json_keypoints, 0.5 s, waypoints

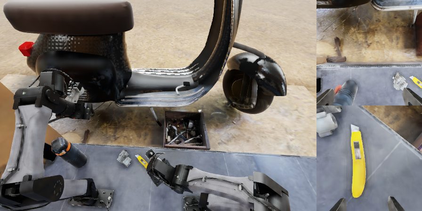R 131 -28 230, 42 39 -82, 68 -73 0, 55. L 278 308 464, 45 -3 -89, -1 -100 3, 92. Camera -87 -55 974, 65 4 -76, 6 -100 0
{"right": {"points": [80.7, -74.7, 328.0, 105.9, -0.3, 229.8, 156.8, -55.2, 229.8]}, "left": {"points": [223.9, 312.0, 571.2, 277.3, 252.4, 465.6, 278.2, 364.4, 462.3]}}

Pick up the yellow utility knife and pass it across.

{"right": {"points": [74.8, -61.6, 314.8, 102.6, 14.6, 218.9, 153.5, -39.1, 219.5]}}
